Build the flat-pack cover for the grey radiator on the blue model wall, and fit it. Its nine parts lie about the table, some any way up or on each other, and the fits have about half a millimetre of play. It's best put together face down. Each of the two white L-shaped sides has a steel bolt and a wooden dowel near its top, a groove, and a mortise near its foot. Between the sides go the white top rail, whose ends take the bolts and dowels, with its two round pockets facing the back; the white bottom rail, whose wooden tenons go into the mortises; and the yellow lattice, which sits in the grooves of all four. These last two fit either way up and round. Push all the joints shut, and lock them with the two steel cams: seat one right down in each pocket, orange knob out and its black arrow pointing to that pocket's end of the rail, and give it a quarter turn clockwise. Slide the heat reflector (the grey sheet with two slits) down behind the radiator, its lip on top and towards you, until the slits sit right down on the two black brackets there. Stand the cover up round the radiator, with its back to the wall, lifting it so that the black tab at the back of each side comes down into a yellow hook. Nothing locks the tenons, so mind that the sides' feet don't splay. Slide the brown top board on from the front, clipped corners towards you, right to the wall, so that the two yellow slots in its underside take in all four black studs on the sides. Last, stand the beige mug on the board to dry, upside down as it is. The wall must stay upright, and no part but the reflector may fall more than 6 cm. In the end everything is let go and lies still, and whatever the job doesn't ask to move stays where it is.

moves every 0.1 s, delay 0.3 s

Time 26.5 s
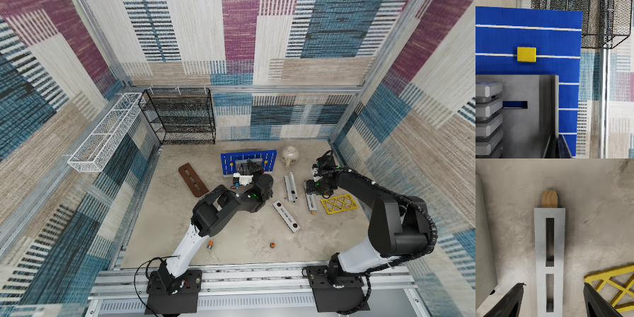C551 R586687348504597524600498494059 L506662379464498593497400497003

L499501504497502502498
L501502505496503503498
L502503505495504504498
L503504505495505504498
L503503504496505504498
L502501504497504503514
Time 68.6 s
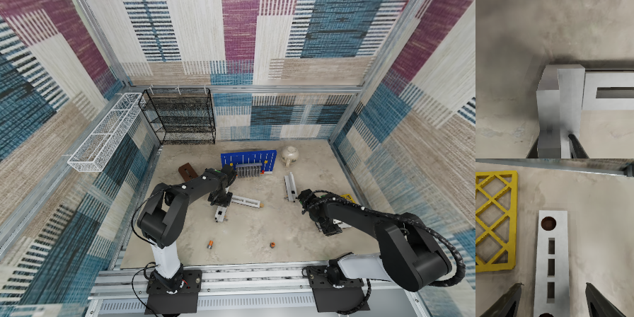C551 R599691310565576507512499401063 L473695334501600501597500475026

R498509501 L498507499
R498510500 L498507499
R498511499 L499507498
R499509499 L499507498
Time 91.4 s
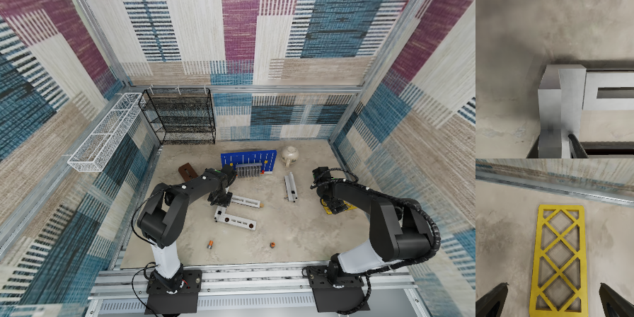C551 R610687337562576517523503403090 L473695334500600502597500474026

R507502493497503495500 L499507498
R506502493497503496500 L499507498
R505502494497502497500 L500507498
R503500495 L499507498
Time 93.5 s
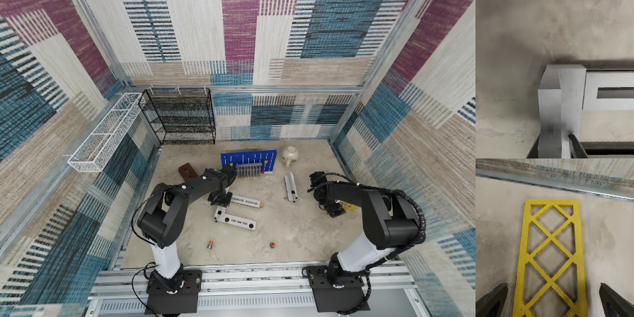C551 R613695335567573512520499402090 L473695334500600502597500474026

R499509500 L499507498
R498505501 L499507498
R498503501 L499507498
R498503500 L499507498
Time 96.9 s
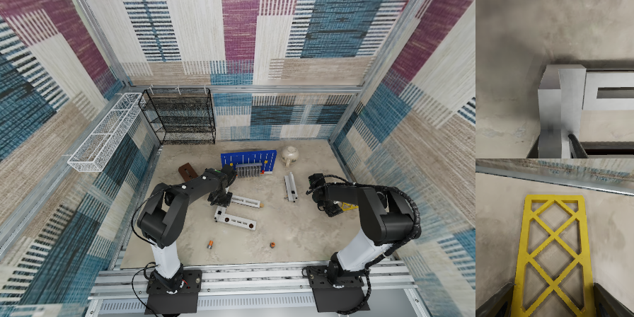C551 R613698335568572514520500402077 L473695334500600502597500474026

R491454491499490503490 L499507498
R488453488499484502490 L499507498
R487459482498480501490 L499507498
R487468477496478500490 L499507498
R488473477495478500490 L499507498
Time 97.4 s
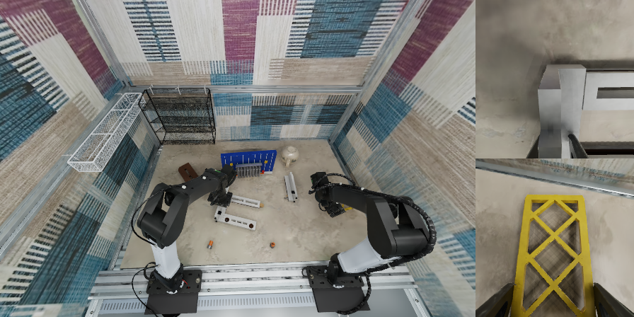C551 R609689333561577519527502404077 L473695334500600502597500474026

R486473479496475499490 L499507498
R484471479497472499490 L499507498
R484473479497471499490 L499507498
R485474481497472499490 L499507498
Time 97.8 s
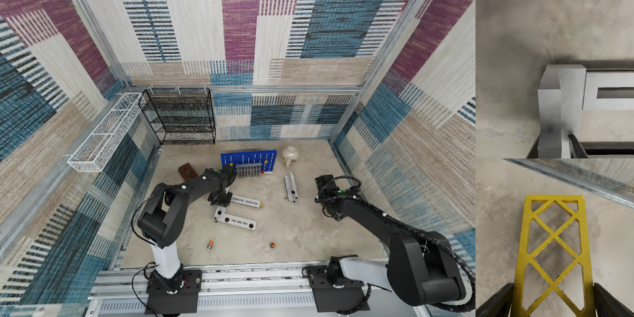C551 R603682326552580530548502412077 L473695334500600502597500474026

R485480483497472499490 L499507498
R484484484496472498490 L499507498
R483487486496470499490 L499507498
R482488488497468499490 L500507498
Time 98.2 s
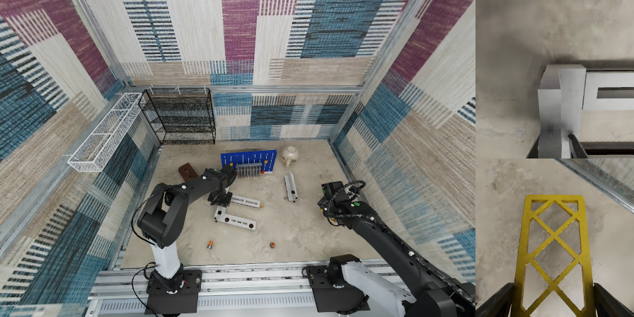C551 R597676321540582541568503427077 L473695334500600502597500474026

R483491491498469500490 L499507498
R483492493498471500490 L499507498
R482493495499471500490 L499507498
R481493496500469500490 L499507498
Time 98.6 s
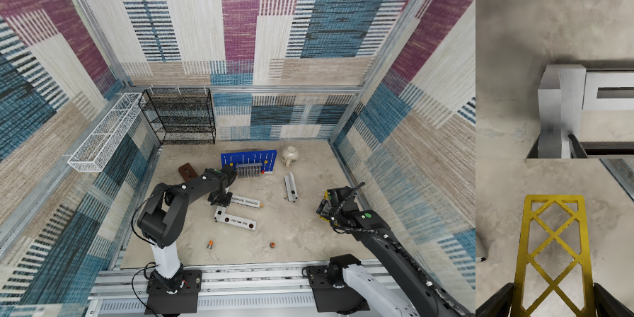C551 R591673317525585547586503449077 L473695334500600502597500474026

R480491496503467501490 L499507498
R479491496504466501490 L499507498
R479491497505468501490 L500507498
R479491498506469501490 L499507498
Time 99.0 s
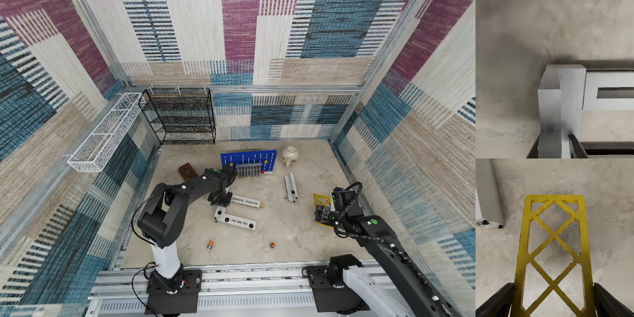C551 R585674314508588548597504476077 L473695334500600502597500474026

R479490498508469501490 L499507498
R478490497510467502490 L499507498
R477490497511467502490 L499507498
R477490498512467502490 L499507498
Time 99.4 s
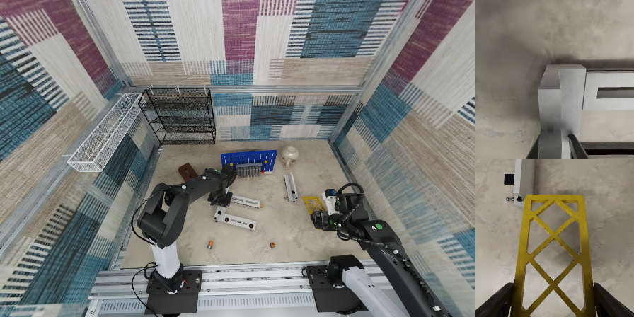C551 R578674312491588547600508506077 L473695334500600502597500474026

R477492499512468502490 L499507498
R478494501512469503490 L499507498
R476497503512468503490 L499507498
R473499507513466503490 L499507498
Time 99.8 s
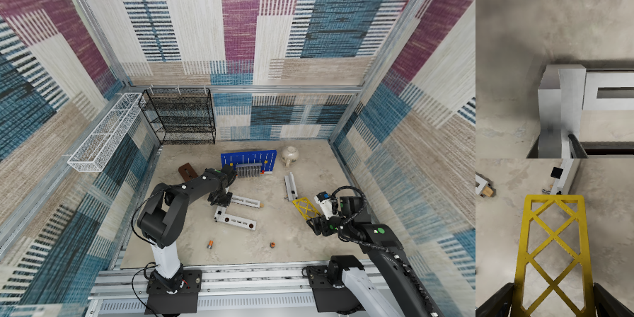C551 R571674309471584546592510538077 L473695334500600502597500474026

R473501510514466503490 L500507498
R474501513514469503490 L499507498
R474502515515469503490 L499507498
R474503517516469504490 L499507498
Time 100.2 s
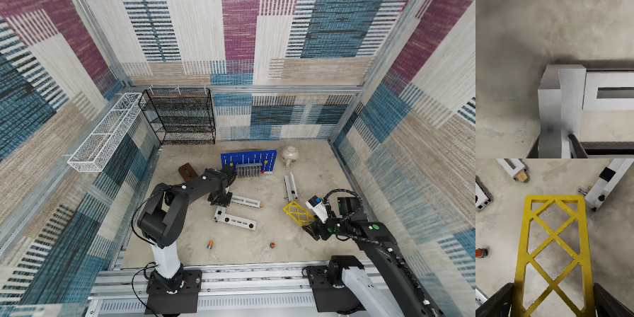C551 R565678308456582536576513563077 L473695334500600502597500474026

R471508519517467505490 L499507498
R468511521519465506490 L499507498
R466518522519468506490 L499507498
R466522524520471507490 L499507498
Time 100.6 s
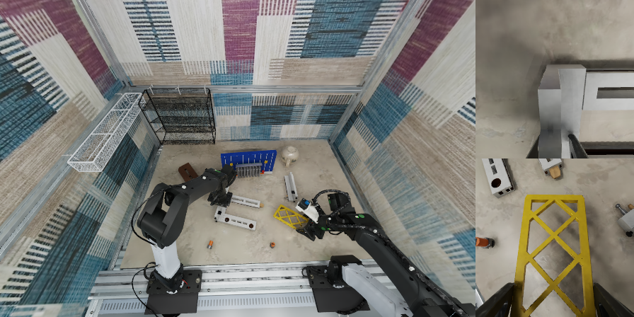C551 R558684309446581525557514581077 L473695334500600502597500474026

R473518522518481506490 L499507498
R480513522516489506490 L499507498
R489503518514495503490 L500507498
R495499513509498501490 L499507498
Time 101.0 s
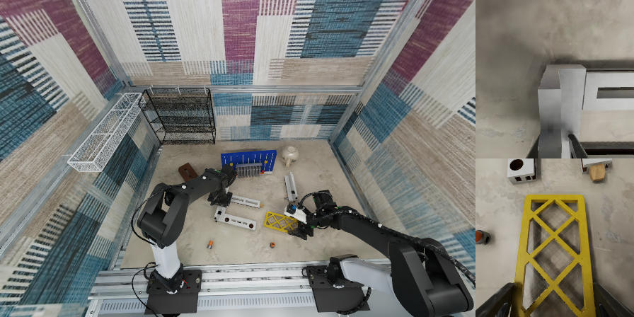C551 R549695311437577510530512595077 L473695334500600502597500474026

R499497508506500500490 L499507498
R501497507505500500490 L499507498
R501497506504500499490 L499507498
R501497505503500499490 L499507498
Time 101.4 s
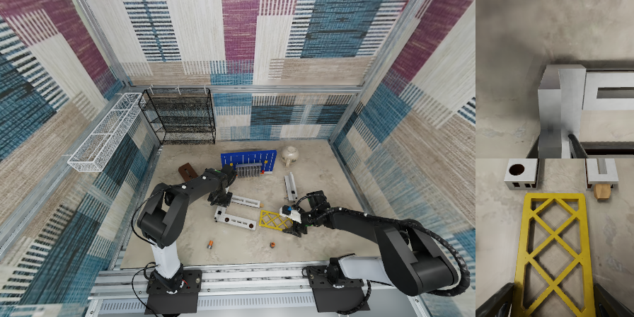C551 R545697314433573513523504597077 L473695334500600502597500474026

R501497505503501499490 L499507498
R501497505503500499490 L500507498
R501497505 L499507498
R500497504 L499507498
R500496503 L499507498
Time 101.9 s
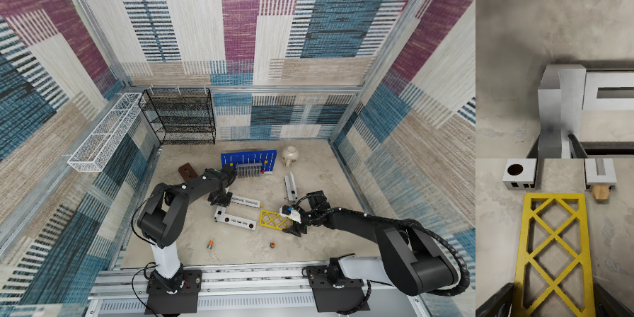C551 R545698315433573514523503597077 L473695334500600502597500474026

R499496503 L500507498
R499497502 L499507498
R499498502 L499507498
R499498501 L499507498
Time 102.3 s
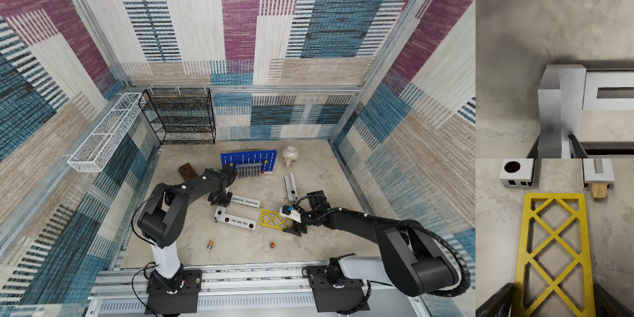C551 R546697315434574515523501597077 L473695334500600502597500474026

R499498501 L499507498
L499507498
L499507498
L499507498
L499507498
L499507498
